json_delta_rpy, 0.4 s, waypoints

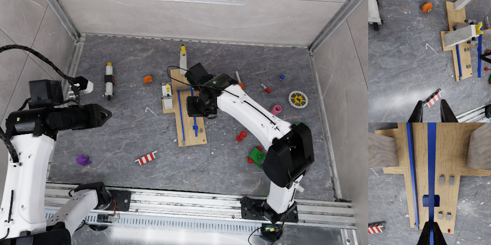R 332 -15 100, 9 21 -97, 16 -97 -19, 5. L 257 278 209, 44 -39 -81, 2 -90 44, 22. Camera 23 20 829, 34 1 -94, 6 -100 1

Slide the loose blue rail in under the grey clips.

{"right": {"position": {"x": -12.0, "y": -18.0, "z": -35.2}, "rotation": {"roll": -10.5, "pitch": 3.7, "yaw": -0.1}, "grip": 0.00}, "left": {"position": {"x": -6.2, "y": 7.5, "z": -12.2}, "rotation": {"roll": 2.1, "pitch": 3.7, "yaw": 1.2}, "grip": 0.22}}
